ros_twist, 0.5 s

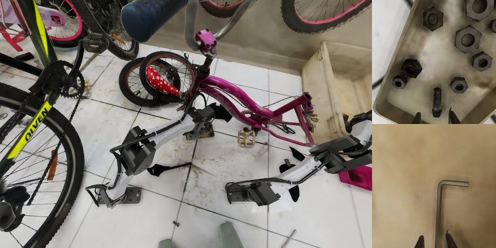R 292 -857 46, 14 -46 -88, -76 52 -39, 18. L 313 -48 31, 15 1 -99, -81 -58 -13, 23. Camera 50 -2 715, 42 -2 -91, -2 -100 1

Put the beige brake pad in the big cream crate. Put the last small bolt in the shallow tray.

right_twist: {linear: {x: 0.007, y: -0.017, z: 0.128}, angular: {x: -0.24, y: -0.03, z: 0.01}}
right_gripper: {position: 0.019}
left_twist: {linear: {x: -0.130, y: 0.034, z: 0.029}, angular: {x: -0.15, y: 0.03, z: -0.29}}
left_gripper: {position: 0.024}
